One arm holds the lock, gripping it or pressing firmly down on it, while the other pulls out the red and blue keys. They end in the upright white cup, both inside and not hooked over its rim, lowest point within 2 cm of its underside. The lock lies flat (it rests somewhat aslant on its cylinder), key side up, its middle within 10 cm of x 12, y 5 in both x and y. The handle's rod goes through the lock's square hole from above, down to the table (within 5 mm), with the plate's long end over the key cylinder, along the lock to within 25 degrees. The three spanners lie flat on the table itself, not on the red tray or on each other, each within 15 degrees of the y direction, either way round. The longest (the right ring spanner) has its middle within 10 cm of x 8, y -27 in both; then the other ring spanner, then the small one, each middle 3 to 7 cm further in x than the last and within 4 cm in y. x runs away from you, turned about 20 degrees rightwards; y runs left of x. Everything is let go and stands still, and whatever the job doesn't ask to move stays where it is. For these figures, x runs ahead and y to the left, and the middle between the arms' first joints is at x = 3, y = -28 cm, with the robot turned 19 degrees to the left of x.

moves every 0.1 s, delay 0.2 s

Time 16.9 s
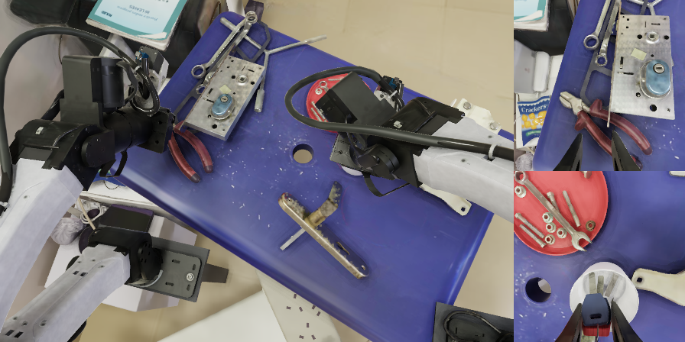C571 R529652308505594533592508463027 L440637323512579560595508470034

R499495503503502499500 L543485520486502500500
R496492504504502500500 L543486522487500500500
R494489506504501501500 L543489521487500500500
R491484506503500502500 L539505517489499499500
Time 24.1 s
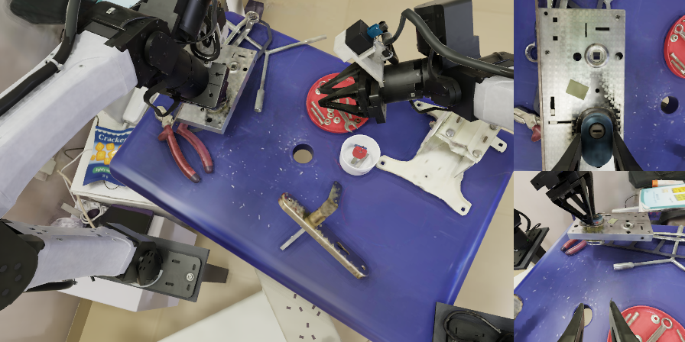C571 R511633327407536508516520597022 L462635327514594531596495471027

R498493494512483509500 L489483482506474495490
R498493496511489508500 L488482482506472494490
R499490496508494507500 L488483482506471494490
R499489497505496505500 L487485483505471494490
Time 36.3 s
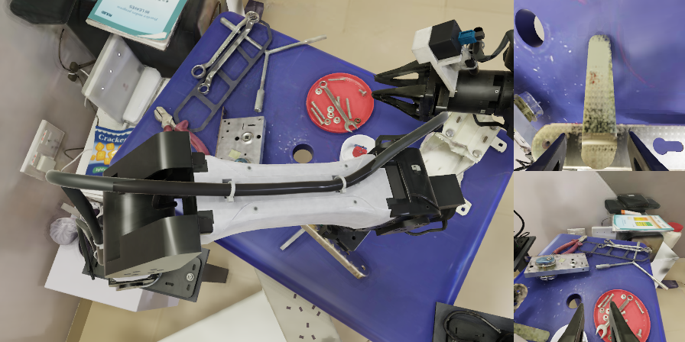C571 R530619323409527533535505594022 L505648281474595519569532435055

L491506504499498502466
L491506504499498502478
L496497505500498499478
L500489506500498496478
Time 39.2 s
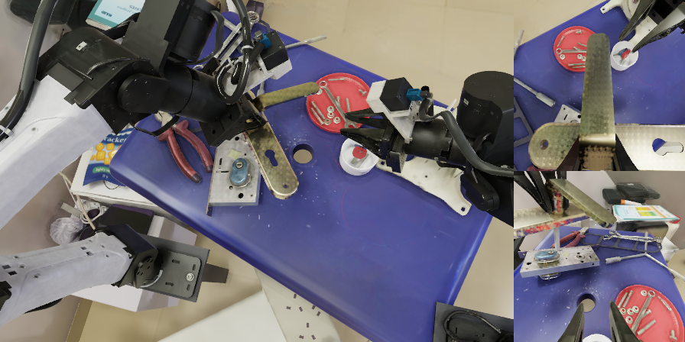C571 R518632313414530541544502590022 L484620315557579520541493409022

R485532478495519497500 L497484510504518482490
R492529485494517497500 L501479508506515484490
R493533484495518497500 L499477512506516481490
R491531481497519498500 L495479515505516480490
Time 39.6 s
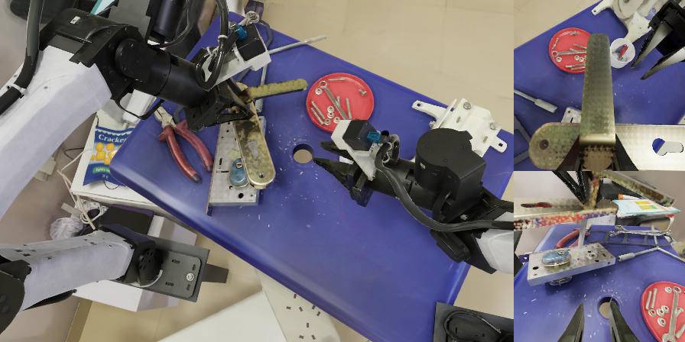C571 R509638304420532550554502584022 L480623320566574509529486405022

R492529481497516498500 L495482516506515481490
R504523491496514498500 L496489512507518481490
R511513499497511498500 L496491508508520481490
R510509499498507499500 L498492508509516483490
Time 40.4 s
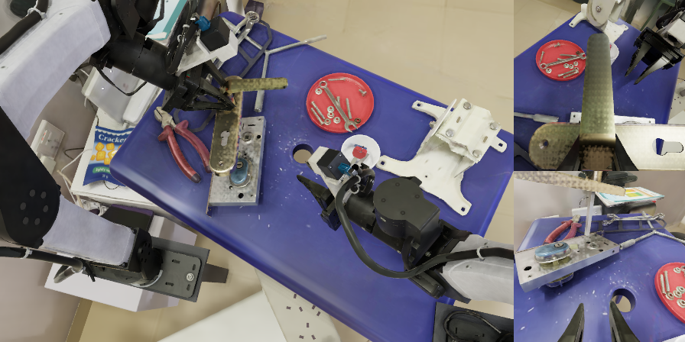C571 R504646300431533564568502573022 L476627326580559488499481402022

R500488499501500504500 L504498502503501492490
R499485499502499504500 L503500500501500493490
R498483500503499505500 L503502499500500493490
R498480501503499505500 L503502499500500493490
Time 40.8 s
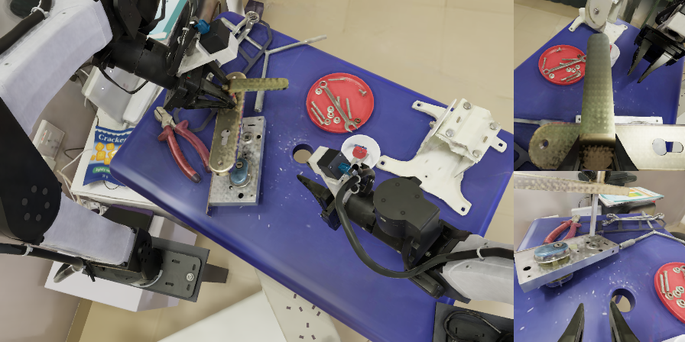C571 R504646300431533564568502573022 L476628327580558488496486401022

R498481501503499505500 L503499499500500493490
R498482501503499505500 L503496500500499493490
R499485500502500504500 L503494500500499493490
R499486500502500504500 L503494500499499493490
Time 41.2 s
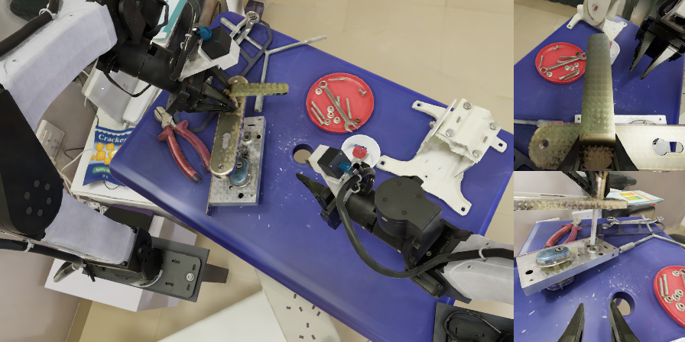C571 R504644300430531564568502573022 L476630327580558487495486401022

R499486500502500504500 L503494499499499494490
R499486500502500504500 L503493499499499494490
R499489500502500503500 L503493499500499494490
R499493500 L502494499500499496490
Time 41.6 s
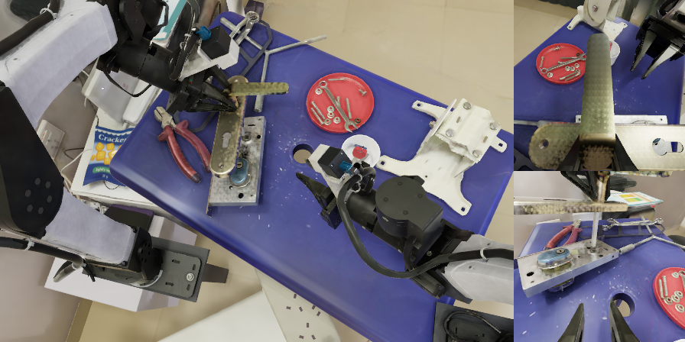C571 R503642300430530564568502573022 L476630327582556488495485401022

R500497500 L502496499
L501497500
L500498500
hold
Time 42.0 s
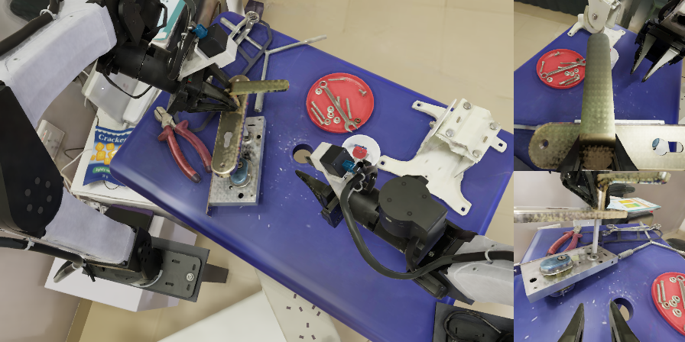C571 R503640300429528565568502573022 L477629326584553487495484401022

hold
hold
hold
hold
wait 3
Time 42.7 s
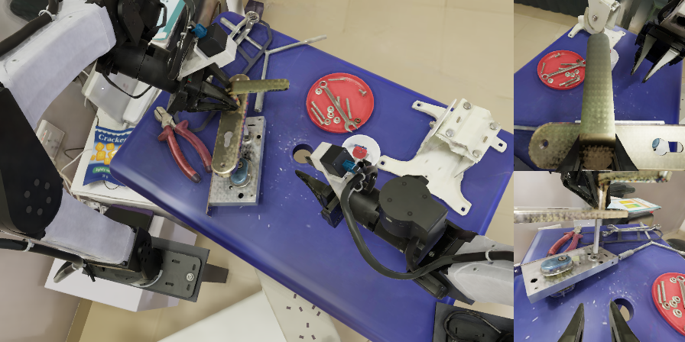C571 R503640300429528565568502573022 L477629327584553488495485401022

hold
L499503499501500499490
L497505498502500498490
L496506497502499497490
L497506498503500496490
L499503498503501496490
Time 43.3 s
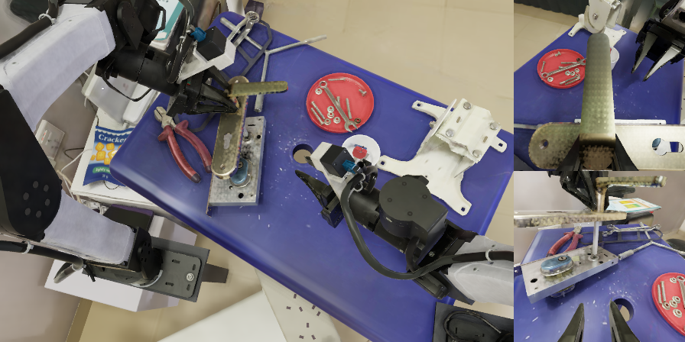C571 R503640300429528565568502573022 L476631326584553489496486401022

L500500499502501497490
L501498500502501497490
L501497501502501498490
L501498500
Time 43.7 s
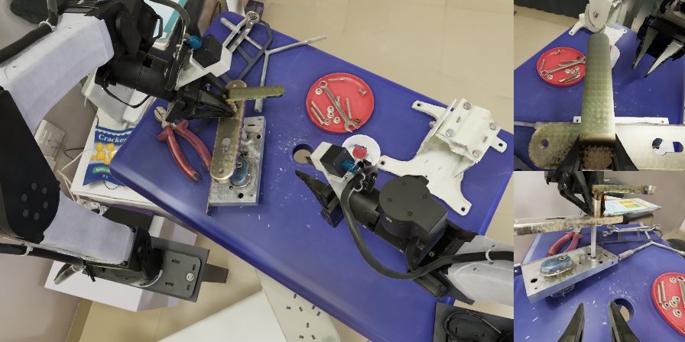C571 R503640300429528565568502573022 L475632326585552490496487401022

L501498500
L501498500
hold
hold
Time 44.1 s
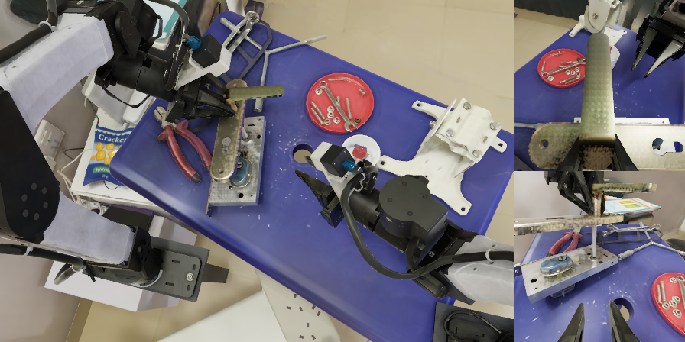C571 R503640300429528565568502573022 L476632326586551490496488401022

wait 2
L500502499500500501490
L501505497500500503490
L502508496500500504490
L502509495498500505490
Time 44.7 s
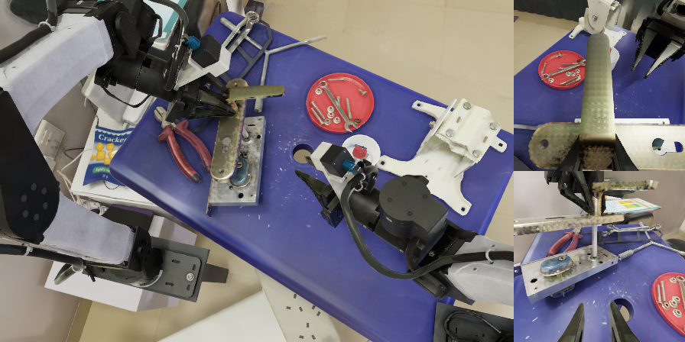C571 R503640300429528565568502573022 L476631326586550491495490401022

L501510495497500505490
L502511495497501504490
L503513495497501504490
L503516495496501504490
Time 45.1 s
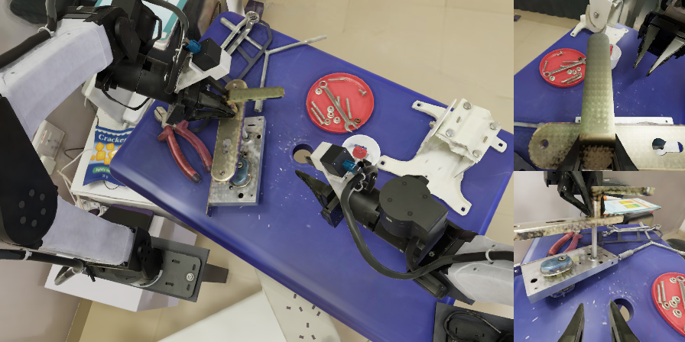C571 R503640300429528565568502573022 L475632326585551492496491400022

L503518495495501504490
L502519494494501504490
L502519494494501505490
L502521494494501505490
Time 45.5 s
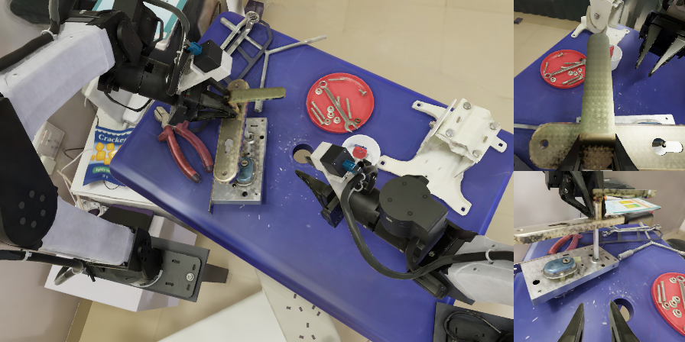C571 R503640300429528565568502573022 L476633326586550493496492400022

L502523493494500505490
L501525493494500505490
L500525492493500506490
L499526492493500507490
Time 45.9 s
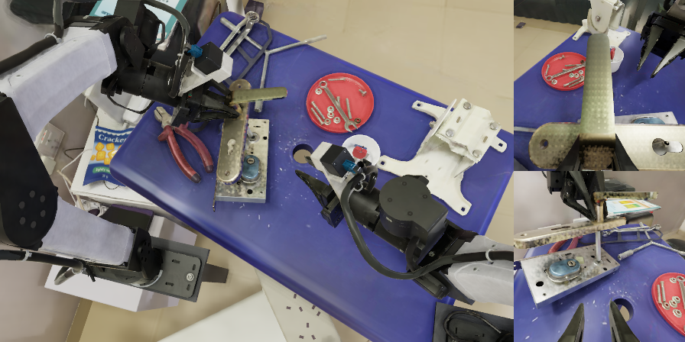C571 R503640300429528565568502573022 L477634326588547494497494400022

L500500500500500500490
L500500500500500500490
hold
hold
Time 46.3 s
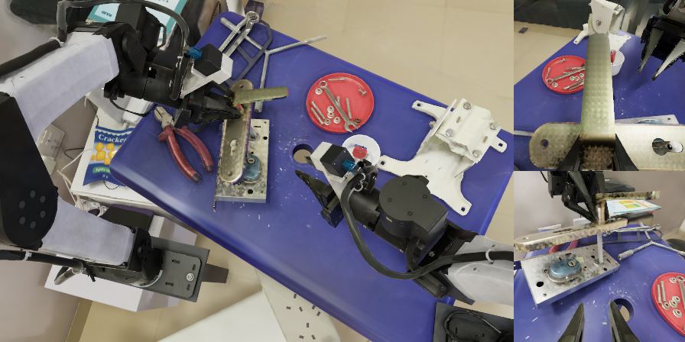C571 R503640300429528565568502573022 L478634326589545494497494400022

L500494502501500501490
L499488505503500500490
L496487505503499500490
L494488505503499500490
L493491505
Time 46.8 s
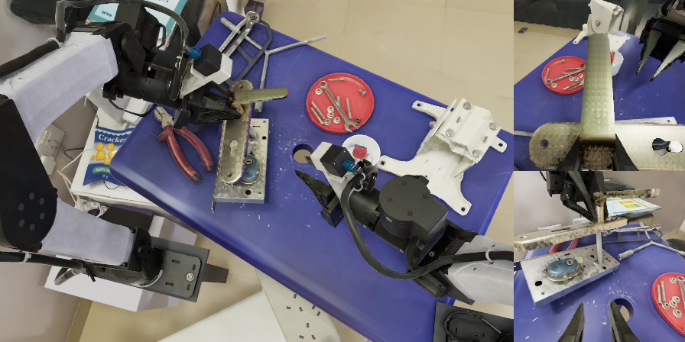C571 R503640300429528565568502573022 L478633326589545495497494400022

L495493503502501501490
L496494501502502501490
L498495502
L498496504
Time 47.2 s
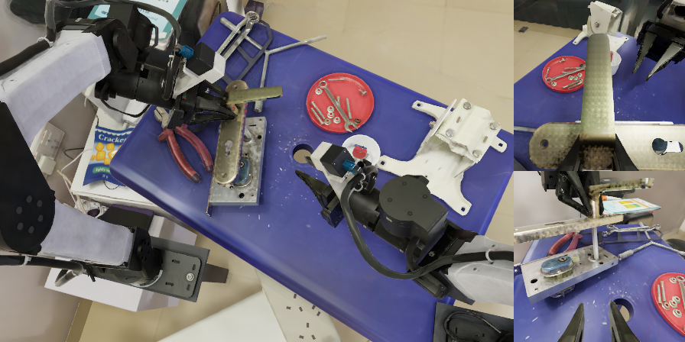C571 R503640300429528565568502573022 L476632324589545494497492400022

L499496505
L499496505
L499496506
L499496506
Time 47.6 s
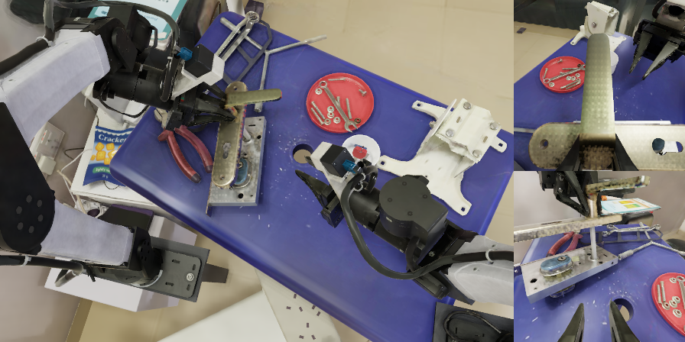C571 R503640300429528565568502573022 L476632324589545493496493400022

L499497505
L499499503
hold
hold
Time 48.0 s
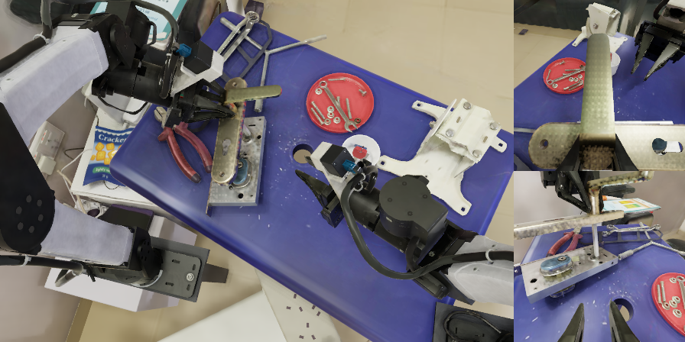C571 R503640300429528565568502573022 L476630325589545494496495400022

hold
hold
hold
L501506500493500504490
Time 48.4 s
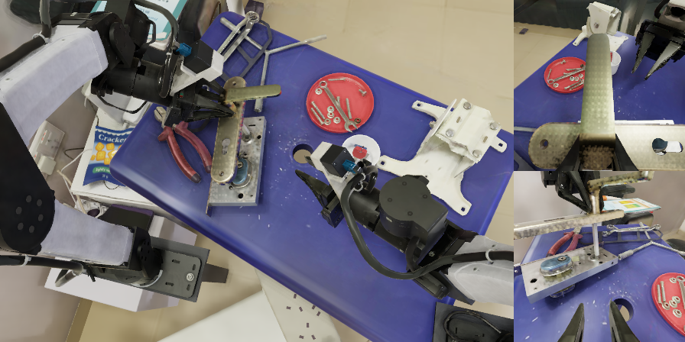C571 R503640300429528565568502573022 L475630325589546494496495400022

L501511501488499508490
L502513502488499508490
L502515500491499506490
L503513497494500504490
L505504496498501501490
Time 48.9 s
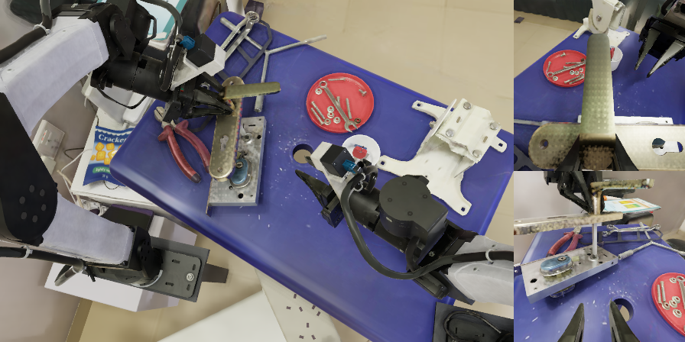C571 R503640300429528565568502573022 L474632326586551493498489401022

L506497495500501499490
L506497495
L506497495
L506498495
L506498495
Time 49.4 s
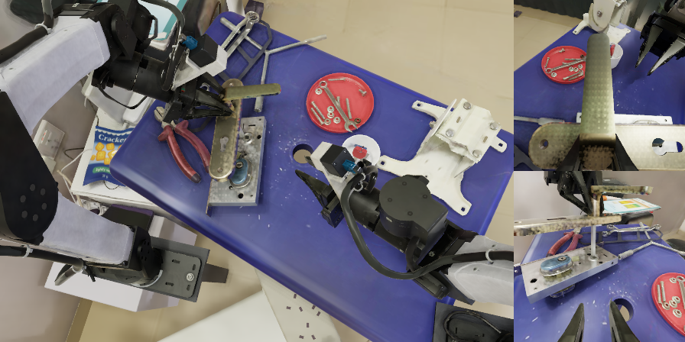C571 R503640300429528565568502573022 L474632326585552493499488401022

L506498495
L506498495
L504499496
L503500497
L502501497
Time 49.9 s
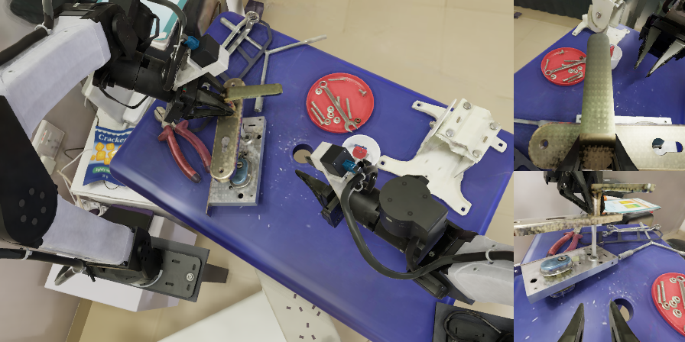C571 R503640300429528565568502573022 L475632326585552492498489401022

L501502497
L500502497
L500501498
hold
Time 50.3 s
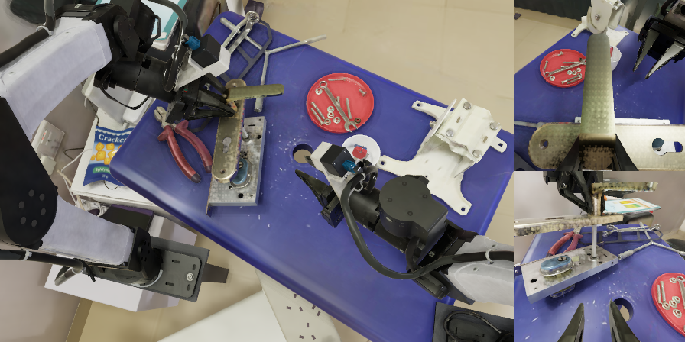C571 R503640300429528565568502573022 L475632325586551492498488401022

hold
hold
L501501500
L502500501501501500490
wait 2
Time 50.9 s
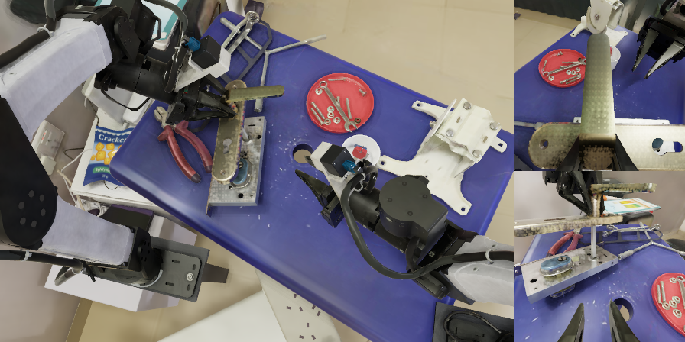C571 R503640300429528565568502573022 L476632325586551492498488401022

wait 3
L501500503502500500490
L501500503
hold
hold
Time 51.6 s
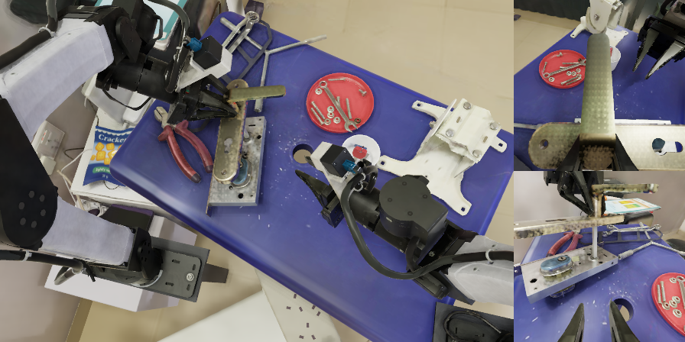C571 R503640300429528565568502573022 L476632326586551492497490401022

hold
L499501499
L499502498499500500490
L499502497
L499503497
L499504497
L500504498
L500505498
L500505498
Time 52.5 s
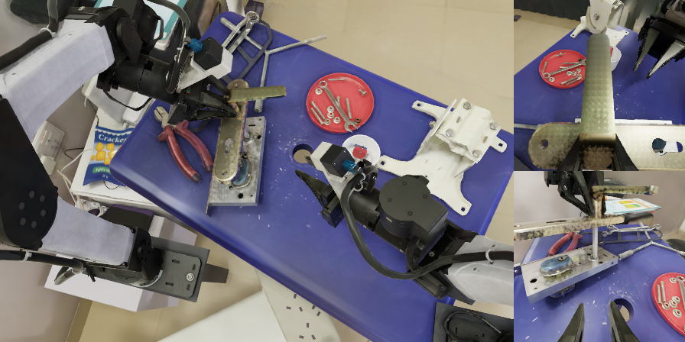C571 R503640300429528565568502573022 L476632325586551492497490401022

L500505498
L499504498
L499504498
L499504498
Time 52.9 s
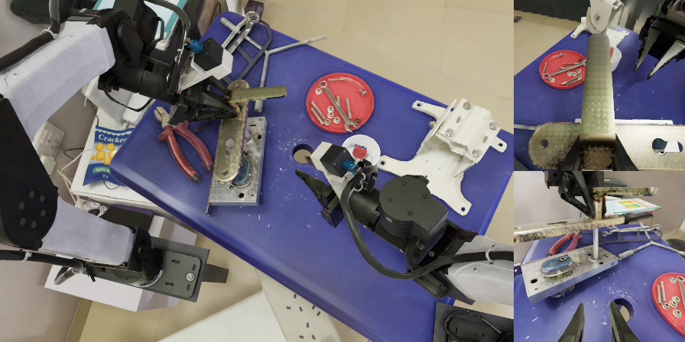C571 R503640300429528565568502573022 L476632325586550492497490401022

L499504498
L499503499
L499502500
L499502500
L499502500
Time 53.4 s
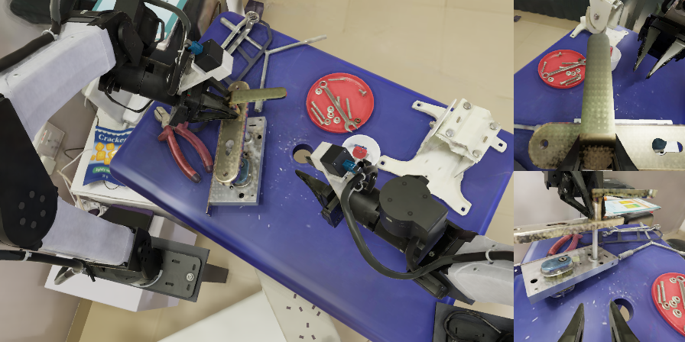C571 R503640300429528565568502573022 L476633325586550492497489401022

L499502500
L499502500
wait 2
L500504500
L500507500498500500490
L500510499
L500511500497500500490
L500508500497500500490
L501508500
L501509499
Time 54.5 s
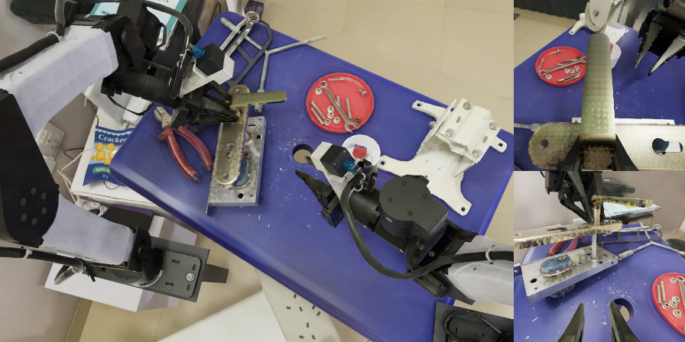C571 R503640300429528565568502573022 L476635325586550491497488401022

L501511498
L502511498499500500490
L502512498
L502512498
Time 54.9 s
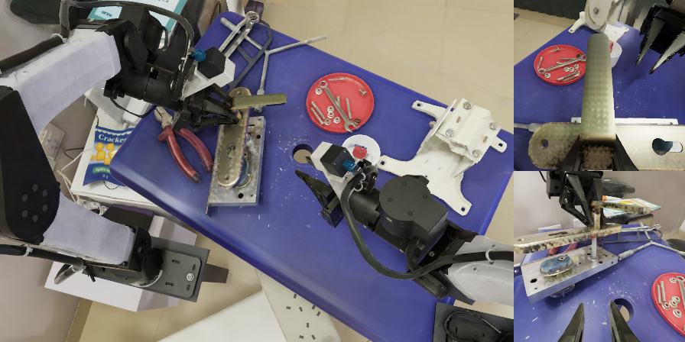C571 R503640300429528565568502573022 L477638324586550492497489401022

L502508499
L502508499499500501490
L503509499
L503509499
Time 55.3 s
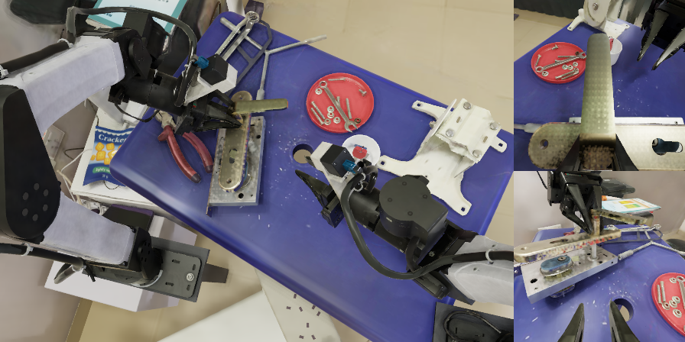C571 R503640300429528565568502573022 L477640324586550492496489401022

L502508500500499500490
L501506500
L501504500
L500500500500500500490
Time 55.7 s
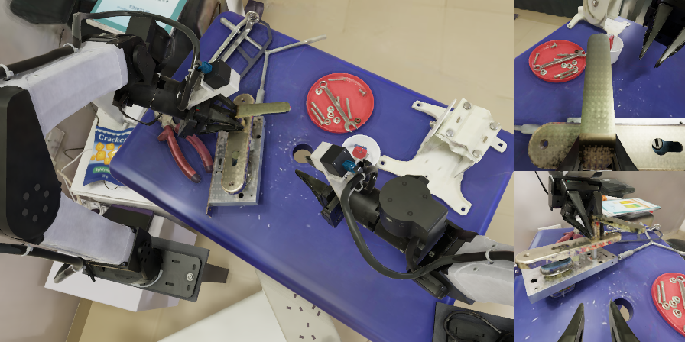C571 R503640300429528565568502573022 L478642324587550492497490401022

hold
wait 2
R502497513494503497500 L497506499500500503530
R505493527489506493500 L495512499499500506530
R504483538488508493500 L494508501501500506523
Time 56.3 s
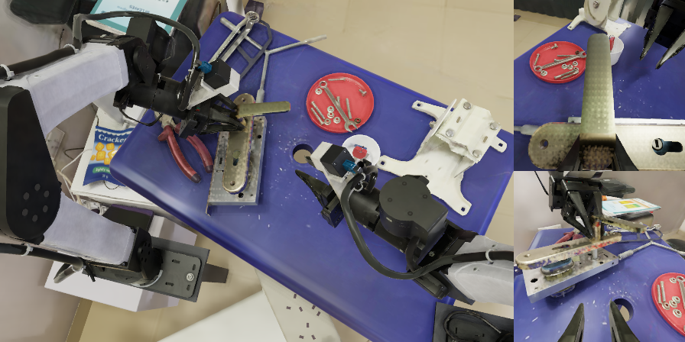C571 R504643300431533564568503573022 L478642324587549492497490401028

R501473541490508495500 L494504504502499505500
R502482538488507494500 L490497508504499504500
R503489537486507493500 L486492512505498505500
R503494538486508491500 L478481511506499506500
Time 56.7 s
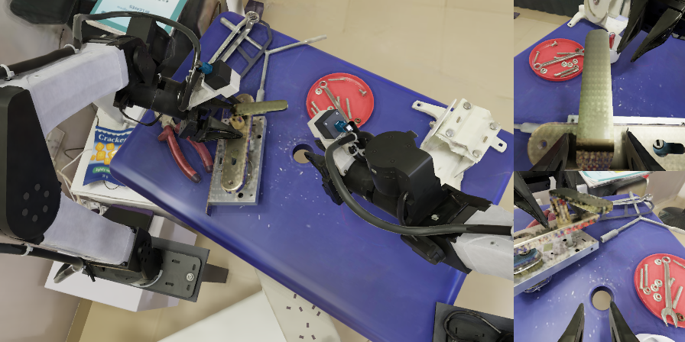C571 R509643311444555562576504565022 L477642324586551492497490401051

R504501539485508490500 L471470511506500506500
R501501529491506493500 L477475511508501505500
R503501531491507493500 L481482522509496509476
R505504532488508489500 L482488528505490514476
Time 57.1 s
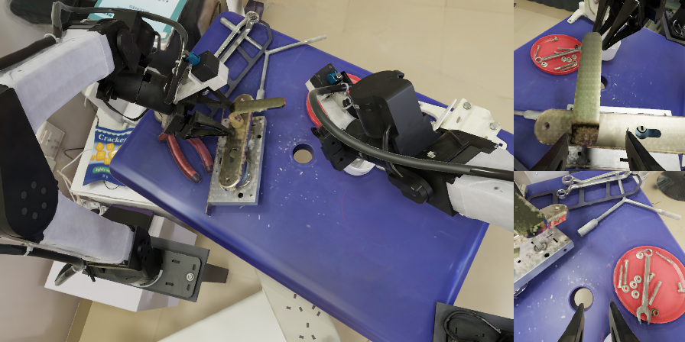C571 R512643320455570555581505559022 L472637324584553491499486401051

R508505541487510487500 L485492533500485517489
R509504545488511487500 L490497533498482519500
R509503545488510487500 L492507534494479520500
R508503544488510487500 L492514533490478520500
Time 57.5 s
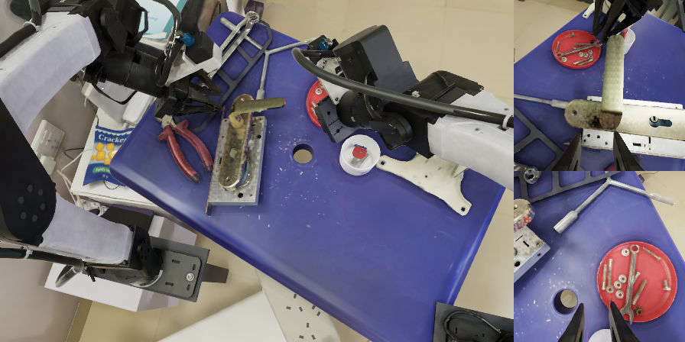C571 R516644329471586543586503552022 L468634333577563502509492401028

R510509540487510487500 L490514535490476520500
R511515535486510487500 L489514536491476520500
R509528527490508490500 L489511536493476520500
R506538521496506494500 L490509537494476520500
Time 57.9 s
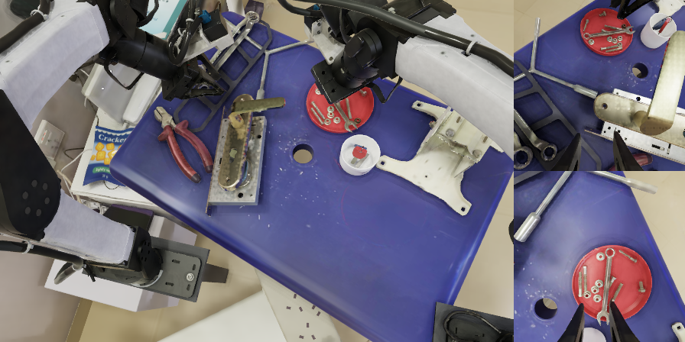C571 R520645339489596526590498544022 L466637341564576509529488405028

R504530510498504496500 L489509536494476520500
R503518505499503497500 L488510535494476521500
R501509504 L487509535495476521500
R500505503500502499500 L487509535496477521500
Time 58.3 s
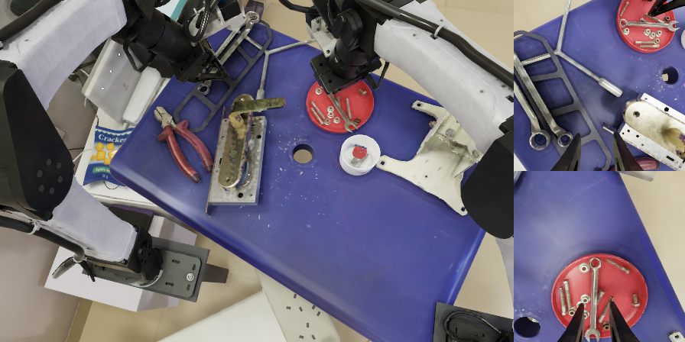C571 R521652343494597523591496541022 L465639350547587515548489413028

R499503503500501500500 L487509535497477521500
R498501503500501501500 L487510534497477521500
R498501503 L488507526499482516500
R498499503 L490510521498484514500
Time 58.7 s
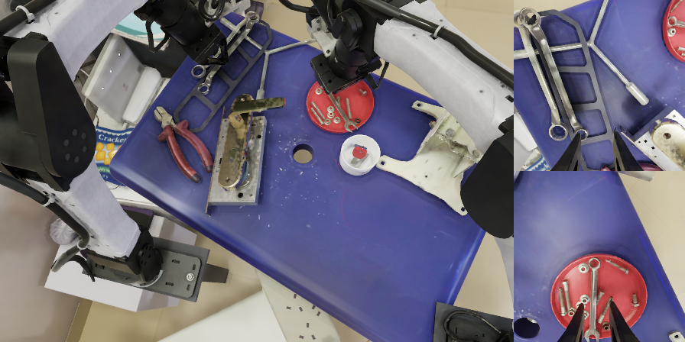C571 R522652343494597523591496541022 L464641357530594517563494423028

R497498503501500501500 L492511517497485512500
R497496503 L495513518497486510500
R497496503 L495511514498489508500
R497495503501500502500 L494509512501492506500
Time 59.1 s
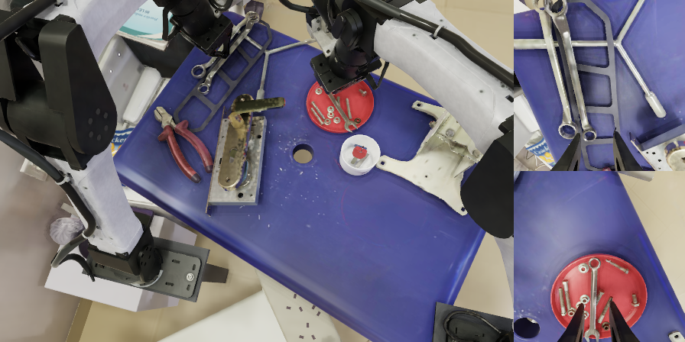C571 R522652343494597523591496541022 L462644361517597515573498432028

R497494503 L495507511502494505500
R497494503 L496508511503495504500
R497493503 L497511510502495504500
R496492503 L497513508502495504500
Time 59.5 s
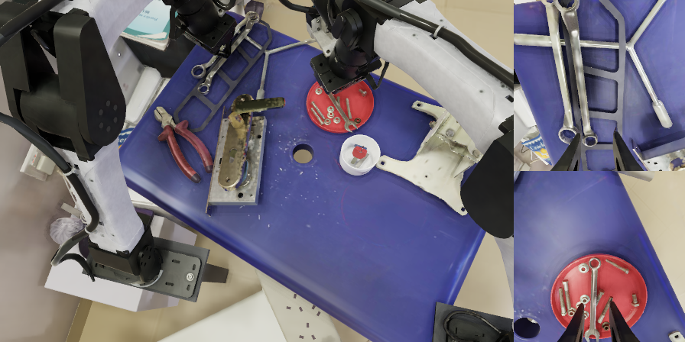C571 R522652343494597523591496541022 L462646363514598515578499437028

R496491503502500503500 L496515506500495504500
R496492503502500503500 L495515503499496505500
R497493502 L494513501499497505500
R498493501 L494511501499498505500
